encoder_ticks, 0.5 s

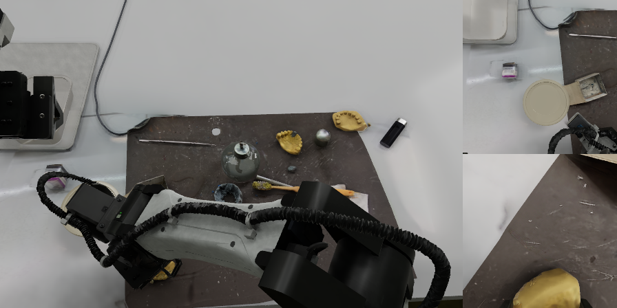R joints 64 115 79 -45 4 20, 186 139 22, 13 12 -98, 70 -72 0, 41. L joints 13 78 99 -84 7 11, 278 262 302, 46 -2 -89, 0 -100 2, 94. Camera -16 7 702, 51 -1 -86, -1 -100 0
2779,3354,2945,1541,2088,2271,41,2193,2935,3172,1089,2127,2175,94

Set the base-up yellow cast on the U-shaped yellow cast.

2779,3304,3054,1380,2087,2265,36,2193,2935,3172,1089,2127,2175,94
